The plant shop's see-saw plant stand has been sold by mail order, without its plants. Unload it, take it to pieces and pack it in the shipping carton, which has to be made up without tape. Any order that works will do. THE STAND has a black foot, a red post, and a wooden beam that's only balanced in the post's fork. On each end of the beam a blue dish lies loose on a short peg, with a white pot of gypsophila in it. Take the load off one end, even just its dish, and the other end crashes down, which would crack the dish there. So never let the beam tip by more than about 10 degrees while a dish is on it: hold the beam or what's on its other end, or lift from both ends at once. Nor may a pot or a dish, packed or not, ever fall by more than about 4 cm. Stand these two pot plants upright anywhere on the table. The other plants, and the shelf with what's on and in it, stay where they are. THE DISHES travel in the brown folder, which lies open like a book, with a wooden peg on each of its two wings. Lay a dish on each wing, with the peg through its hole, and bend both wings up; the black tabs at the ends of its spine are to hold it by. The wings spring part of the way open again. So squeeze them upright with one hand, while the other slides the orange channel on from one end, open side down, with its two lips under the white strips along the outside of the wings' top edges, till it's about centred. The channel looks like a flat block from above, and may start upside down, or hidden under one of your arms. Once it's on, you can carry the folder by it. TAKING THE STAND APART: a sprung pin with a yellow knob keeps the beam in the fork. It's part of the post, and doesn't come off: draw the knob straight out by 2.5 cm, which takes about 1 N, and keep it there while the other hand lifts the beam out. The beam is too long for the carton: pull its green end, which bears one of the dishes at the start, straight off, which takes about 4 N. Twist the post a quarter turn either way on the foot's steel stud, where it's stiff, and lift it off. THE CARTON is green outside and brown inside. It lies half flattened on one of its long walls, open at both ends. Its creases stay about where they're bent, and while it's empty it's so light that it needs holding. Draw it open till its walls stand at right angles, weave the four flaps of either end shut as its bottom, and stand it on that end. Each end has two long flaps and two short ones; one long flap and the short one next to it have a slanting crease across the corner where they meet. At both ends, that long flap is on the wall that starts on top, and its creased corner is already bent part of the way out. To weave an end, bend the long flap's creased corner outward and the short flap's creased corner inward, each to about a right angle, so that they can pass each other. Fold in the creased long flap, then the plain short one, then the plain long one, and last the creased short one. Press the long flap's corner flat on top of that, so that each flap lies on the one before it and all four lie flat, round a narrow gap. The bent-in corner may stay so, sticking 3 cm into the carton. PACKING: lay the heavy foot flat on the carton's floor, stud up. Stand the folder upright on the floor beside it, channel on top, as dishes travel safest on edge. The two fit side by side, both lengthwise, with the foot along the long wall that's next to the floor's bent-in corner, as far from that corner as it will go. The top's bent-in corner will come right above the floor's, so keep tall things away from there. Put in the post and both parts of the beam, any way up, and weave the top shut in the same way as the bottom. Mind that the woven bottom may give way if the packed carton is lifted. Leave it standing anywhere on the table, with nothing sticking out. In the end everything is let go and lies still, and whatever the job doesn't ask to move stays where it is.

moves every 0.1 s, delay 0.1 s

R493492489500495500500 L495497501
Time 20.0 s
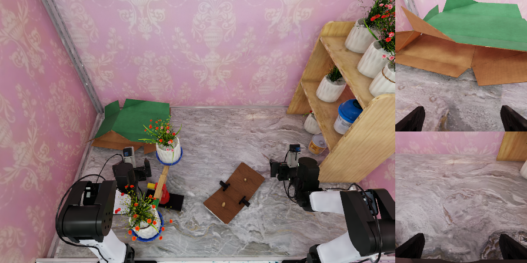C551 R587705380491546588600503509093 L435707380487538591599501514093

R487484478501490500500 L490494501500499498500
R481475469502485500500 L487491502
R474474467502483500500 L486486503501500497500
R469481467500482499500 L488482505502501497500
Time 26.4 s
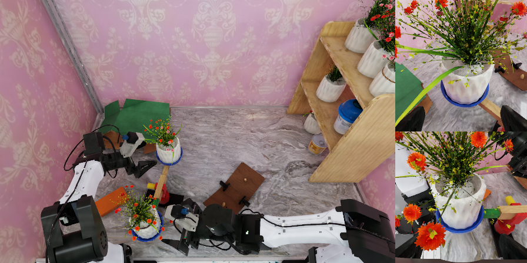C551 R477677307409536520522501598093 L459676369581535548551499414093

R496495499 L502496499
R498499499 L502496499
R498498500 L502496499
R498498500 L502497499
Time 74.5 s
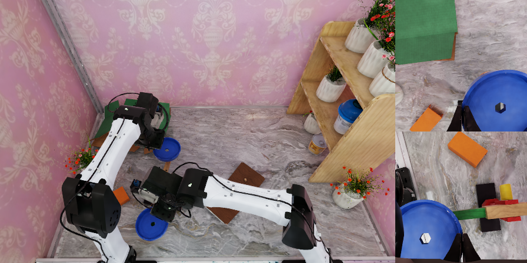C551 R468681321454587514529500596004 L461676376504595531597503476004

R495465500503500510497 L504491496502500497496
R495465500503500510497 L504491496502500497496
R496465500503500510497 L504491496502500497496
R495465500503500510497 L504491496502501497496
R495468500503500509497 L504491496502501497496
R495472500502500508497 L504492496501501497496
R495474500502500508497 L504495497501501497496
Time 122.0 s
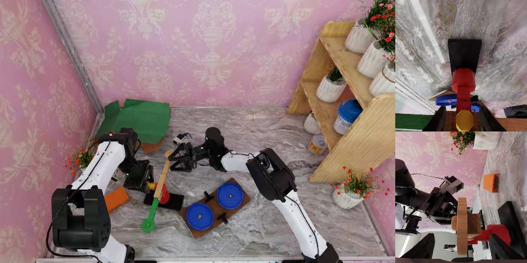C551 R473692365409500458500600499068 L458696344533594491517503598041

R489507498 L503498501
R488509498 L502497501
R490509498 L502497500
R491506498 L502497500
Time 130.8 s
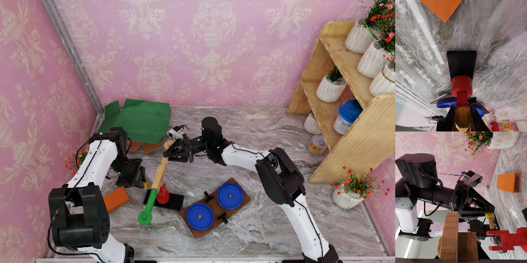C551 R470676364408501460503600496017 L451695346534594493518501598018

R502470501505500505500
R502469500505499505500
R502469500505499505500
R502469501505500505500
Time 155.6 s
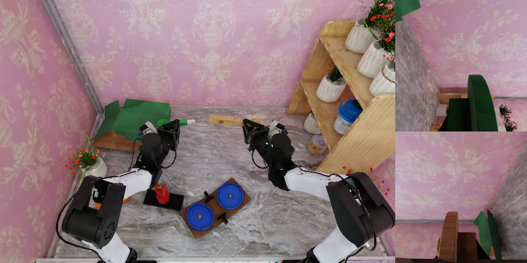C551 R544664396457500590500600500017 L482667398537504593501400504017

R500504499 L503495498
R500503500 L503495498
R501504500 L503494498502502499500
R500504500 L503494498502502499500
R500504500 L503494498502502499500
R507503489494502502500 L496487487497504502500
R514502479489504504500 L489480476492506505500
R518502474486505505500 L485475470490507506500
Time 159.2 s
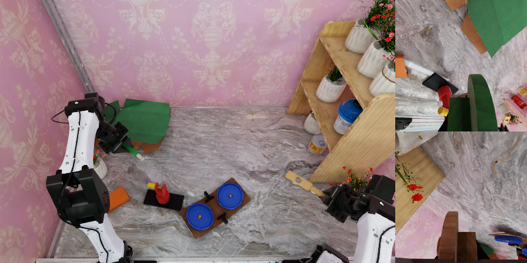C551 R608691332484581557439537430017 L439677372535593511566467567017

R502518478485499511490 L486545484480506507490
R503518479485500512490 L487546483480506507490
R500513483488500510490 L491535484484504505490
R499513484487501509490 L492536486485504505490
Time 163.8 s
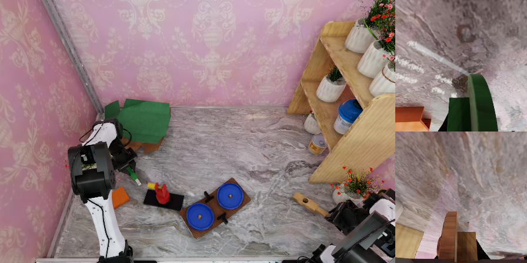C551 R618714324478592533430508429017 L432718370519597482577496563017

R486503490494500509490 L502502484491499500490
R486503490495500508490 L502502484491499499490
R487503491495500508490 L502502484491499499490
R487502491495500508490 L502502484491499499490
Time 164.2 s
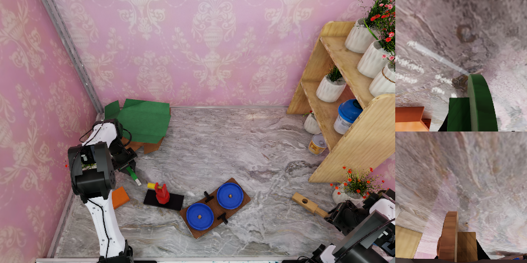C551 R617714323477592532430507429017 L432718370519597482577496563017

R487502491495500508490 L502502484491499500490
R487502491495500508514 L502502483491499500514
R487502491495500507509 L502502484491500499509
R487502491495500507507 L502502484492500499506
R489502492496500507500 L502501485492500500500
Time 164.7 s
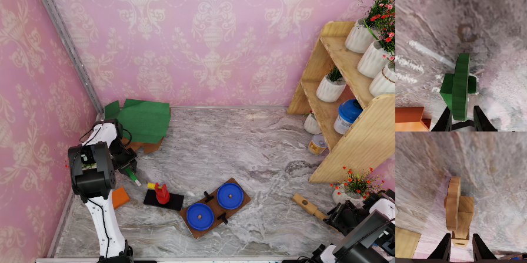C551 R617714323476592531430505429027 L432718370519596482577497563026

R490502493497501506500 L502501485492499500500
R490501494497500506500 L502501485492499500500
R491501494497500505500 L502501485492499499500
R491501494497500505515 L502501485492500499516
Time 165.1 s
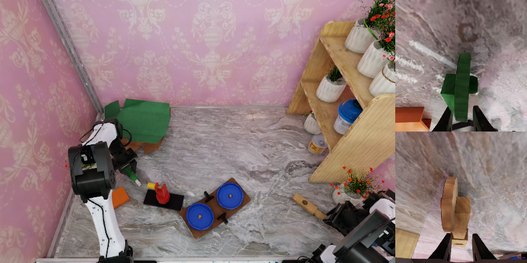C551 R616714323475592531430505429027 L432718370519596482577497563026

R491501494497500505515 L502501485492500499516
R491501494497500505508 L502501485492499500509
R491501494497500505500 L502501485492499500500
R492501495497500505500 L502501485492499500500
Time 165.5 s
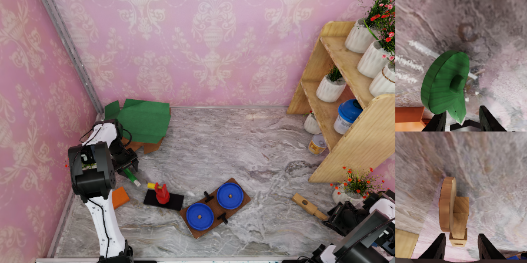C551 R616714322474592530430504429041 L432718370519596482577497563041

R494501496498500504500 L502501485492500499500
R497486497 L501486487492500499500
R500470497 L500472489493500499500
R502457496 L499459493495500500500
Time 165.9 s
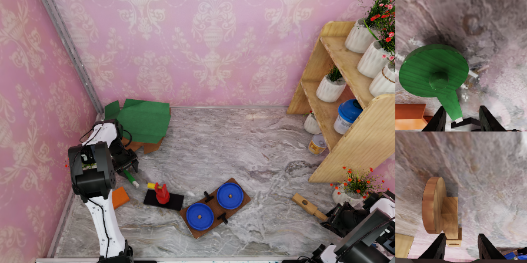C551 R614712321470592527429498429041 L432716368520596478577498564041

R504451497 L498452494496499500500
R491451499 L498452486496500502500
R480452502 L499452479496501503500
R467463509499499502494 L500458472498501505500
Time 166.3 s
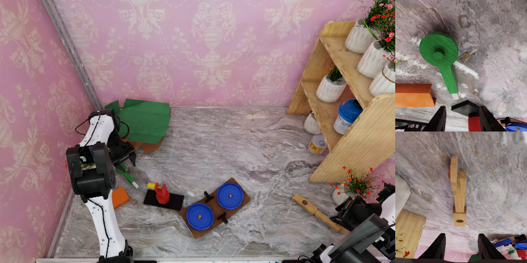C551 R616699322473592529429502429041 L431707369519596478577499563041

R460474515499500503494 L500462472500502506500
R457484517499502503500 L501467471502502507500
R471489514500505502500 L501477475500502506500
R474492518503501500494 L502480473500502507500
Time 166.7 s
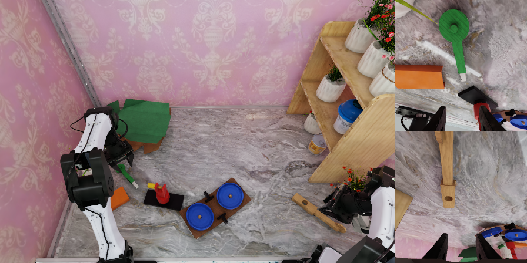C551 R603692326470592526435500424036 L431697364514597480579502561041

R473495522506495499494 L503480471502502509500
R476497522507493498500 L503481472503501508500
R480499520508490497500 L504477472507501509500
R484501518510488496500 L505478472509501510500
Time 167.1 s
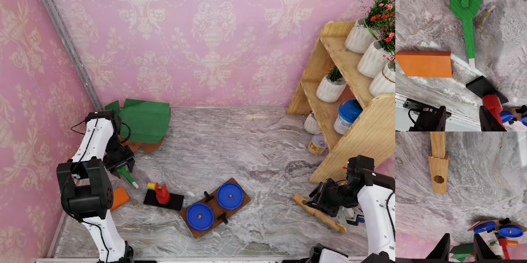C551 R593691331467591526443503418030 L433693355506598482581506559041

R481502519511483496495 L509481467510501511494
R479503520512479496495 L512482467511501511494
R479503521513478496494 L513485468513500510492
R478505521513476496500 L514488470514499509495
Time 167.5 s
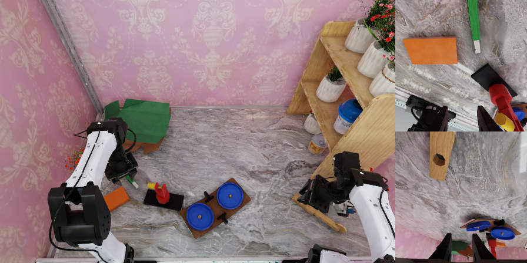C551 R587692334464590526458509410025 L438688345498599490583507556035

R477506522514476496495 L516492471515498508494
R476505522515475497500 L518494473516498507500
R476505523516475497500 L519498475516497506493
R475505523516474498500 L520500477517496505495
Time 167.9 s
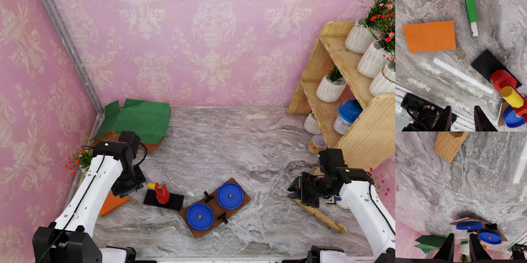C551 R578694338460588524485520403020 L447686333491599507585504552026

R474506523516474498495 L521503480517495503494
R474506523516474499495 L521504482518494501500
R474506523517474500494 L522506484518492499493
R474506523517474500500 L523508486519492498495
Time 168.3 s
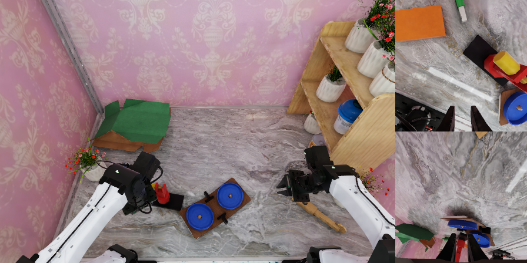C551 R572697342456587523507528404015 L455688325490598520587499549020

R473507523517473501500 L523511489519491496493
R473507522518473501500 L523512491519490494500
R473506522518473502500 L523513495519489491495
R473505522519472502500 L525514497520490489500
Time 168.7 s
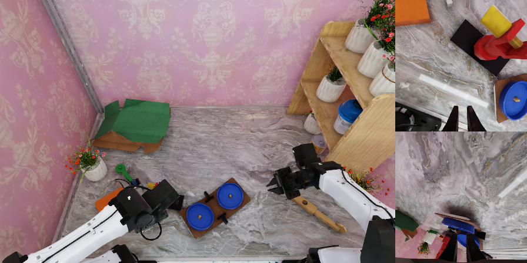C551 R565701346451585520530538412012 L464694318494594534588489546011

R473506522519472502495 L525515501520490487500
R474505522520472503495 L527516503519490485500
R474502523521472504500 L527517507518490483500
R474501524521472505500 L528518508518492481500
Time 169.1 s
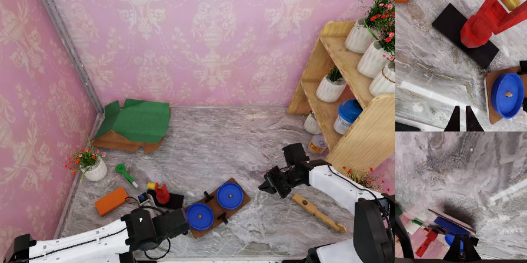C551 R558707349446583514550546427005 L473702314502588547586474544009

R474500525522472506500 L528519511517493479491
R475500524522472506500 L529519513516494477491
R481497519518479505500 L523508513512494481500
R482496518517480505495 L523506514511496481500
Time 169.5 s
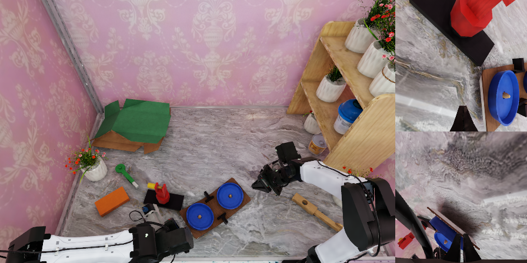C551 R553711352440579510564555447005 L479711315513581557580457543000

R483496516516481506495 L523504514510497482500
R483498516515482506500 L518510512510498484500
R486497513513486505500 L515504510508498487500
R486497513513485505500 L513495509507499490500
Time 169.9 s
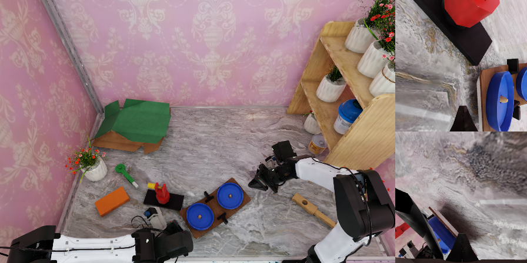C551 R551713354437577507570561462000 L483717316522575562573445541000

R485498514514483506500 L511490508506499492500
R485500514514482506500 L506490507505499495500
R487498512512486506500 L502493506504499497500
R487497511512487506500 L500494505503499499500
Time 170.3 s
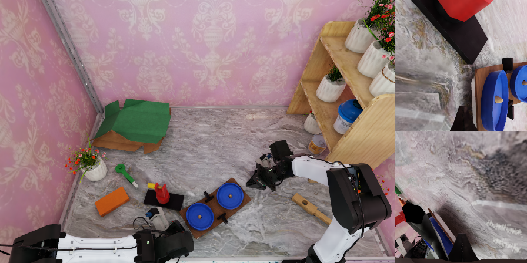C551 R549715356434575504572564475000 L486717317526573564569440540000

R487496511512486506500 L500495504503499499500
R487499512512485506500 L499496504503499499500
R487500511512485506500 L499496504503499499500
R489498508510488505500 L499496504503499500500
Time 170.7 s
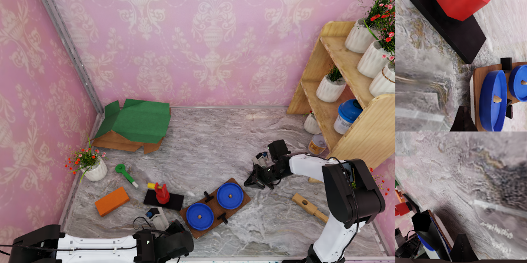C551 R547717357432573501573568489000 L486716317527572564569439540000

R490495507508492505500 L499496504503499500500
R491493507506494505500 L499496504503499500500
R491493507505496504500 L499496504503499500500
R492494507505497504500 L499496504503499500500
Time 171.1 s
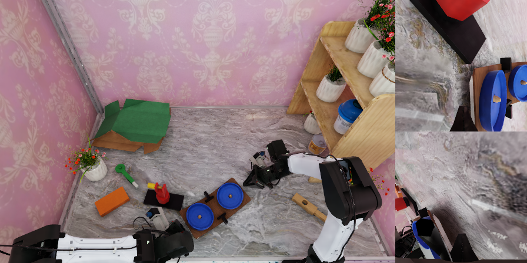C551 R547717357431573500573569494000 L486716317527572564569439540000

R493495506504497504500 L499496504503499500500
R493495506504497504500 L498496504503499500500
R493495506504497504500 L499496504503499500500
R493495506504498504500 L499496504503499500500
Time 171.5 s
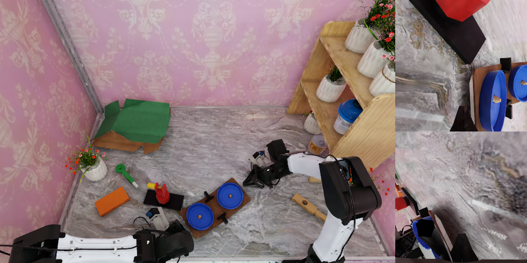C551 R547717357431572500572569495000 L486716318527572564569439540000

R493495506504498503500 L499496504
R493495506503498503500 L499496503
R493495506503498503500 L499496503
R493495506503498503500 L499497503
R493495506503498503500 L499497503
R493495506503498504500 L499497503
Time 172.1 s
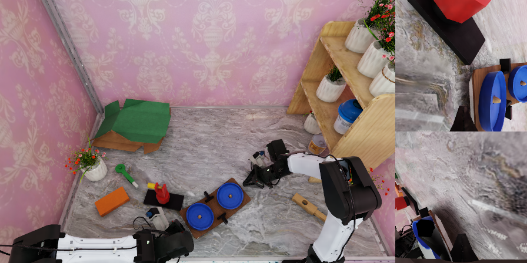C551 R546717357431572500572569496000 L486716318526572564569439540000

R494496505503498503500 L499497503
R496497504503498503500 L499497503
R496497504503499502500 L499497503
R497498504503499502500 L500497502
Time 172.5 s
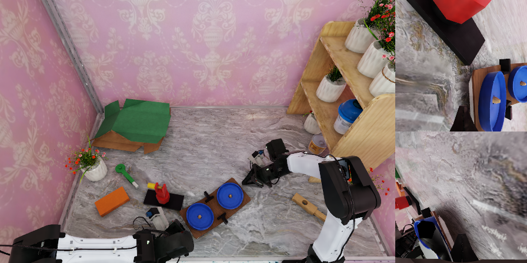C551 R546717358430571500571570497000 L486716318526571565569439539000

R497498504502499502500 L500498502
R497498503
R497498503
R497498503
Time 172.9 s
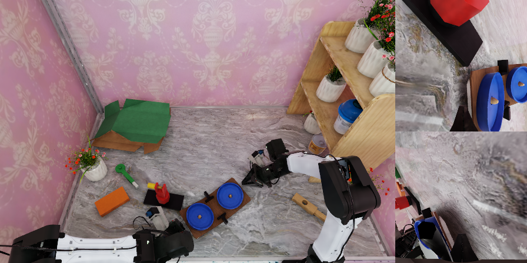C551 R545717358430571500571570497000 L486716318526571566569438539000

R498498503
R498498503
R498498503
R498498503
R498498503
R498498503
R498499503
R499499502
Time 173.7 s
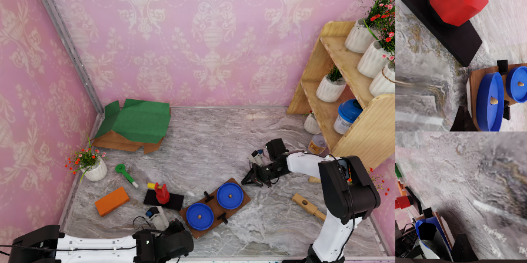C551 R545716358429570500570571498000 L486715318526570566569438538000

hold
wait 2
R494502497 L507502504
R488505492 L514505508
R483504488 L521502512
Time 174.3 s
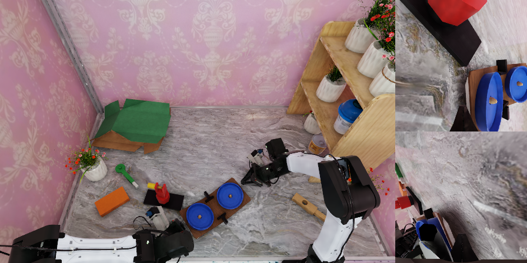C551 R544716359428570500570572500000 L486716319527570566568438538000

R483502484 L526497514
R485494485 L532484515500501495500
R484486485 L537474516500501491500
R480478481 L543466517501501488500
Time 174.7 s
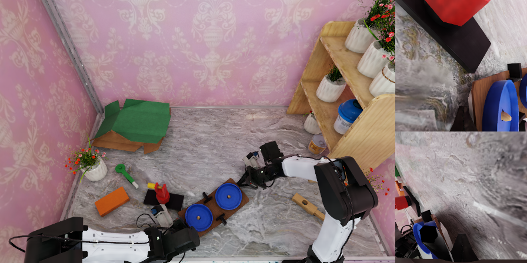C551 R540718357430571502571570500000 L486720321518574565575447540000

R476475476497499502500 L547460519502501486500
R474478469495498502500 L551456521504501484500
R473482465492497502500 L554454523504500482500
R477485466492499501500 L551459521504500484500
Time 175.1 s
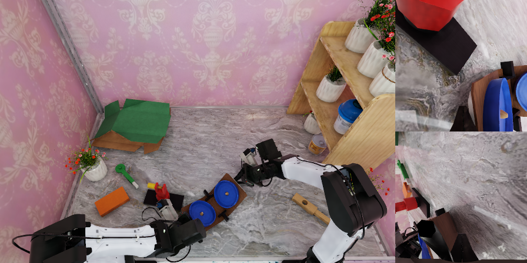C551 R534710356429570505571571504000 L491715325517575564576448540000

R482486471493501500500 L544467519502501487500
R483487475495502500500 L537475515501501490500
R485489478496503499500 L532480514500501492500
R490492483497503499500 L528483510500501493500
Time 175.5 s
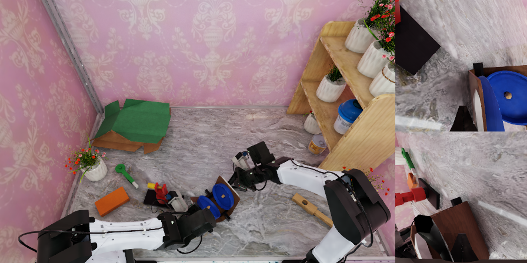C551 R525706348428570500570572502000 L501707330521572566572442539000

R492493486498503499500 L526484509500501492500
R493494488 L525486508500501492500
R493493488499501500500 L525486509500501492500
R493493488 L525486509500501492500
